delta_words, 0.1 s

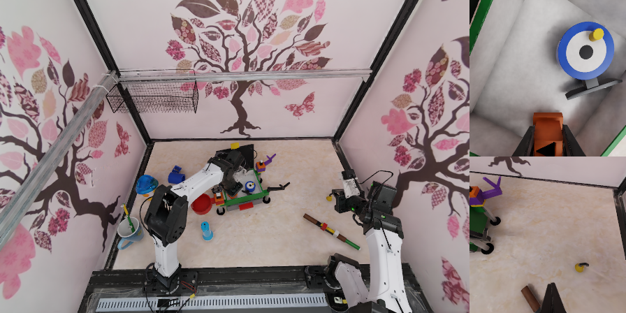R 383 684 389, -20 60 78, 97 0 24, 0. L -13 785 459, 18 97 18, 71 0 -71, 25. Camera 888, -1 77 64, 100 1 0

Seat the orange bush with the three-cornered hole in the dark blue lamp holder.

R left 11 up 2 near 2 tipaway 2 ccw 2 open 40 L up 15 tipaway 1 close 25
